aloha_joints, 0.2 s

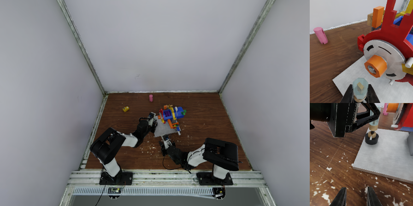R joints 69 101 25 49 34 19, 222 14 54, 78 48 -40, 50 -86 -5, 32. L joints -34 98 32 45 -4 -1, 370 69 98, 81 -47 -35, -50 -86 -1, 21. Camera -130 49 910, 64 2 -77, 0 -100 -2
[-0.592, 1.710, 0.562, 0.785, -0.072, -0.020, 0.22, 1.196, 1.762, 0.431, 0.851, 0.598, 0.332, 0.34]

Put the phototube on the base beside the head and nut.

[-0.584, 1.709, 0.561, 0.789, -0.072, -0.021, 0.08, 1.196, 1.762, 0.431, 0.851, 0.598, 0.332, 0.33]
